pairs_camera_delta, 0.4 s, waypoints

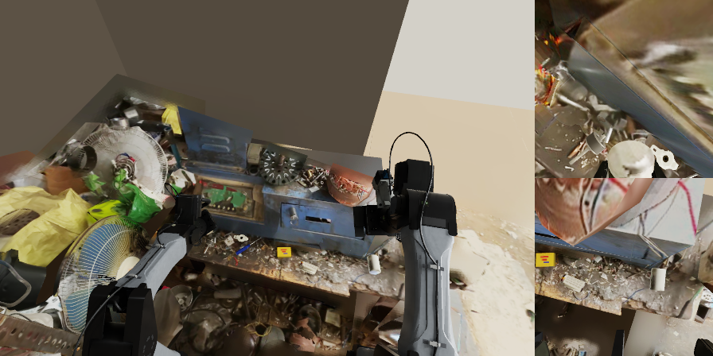R 266 113 679, 2 25 97, 100 -1 -2, 92. L -209 149 907, 0 4 100, 84 -54 2, 24. Camera 902, -3 -68 -73

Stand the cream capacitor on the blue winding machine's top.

R: position x=+0 y=+0 z=+0 | L: position x=+120 y=-54 z=-96 rotation rx=+24.8 ry=-3.1 rz=+12.6 grip=-24
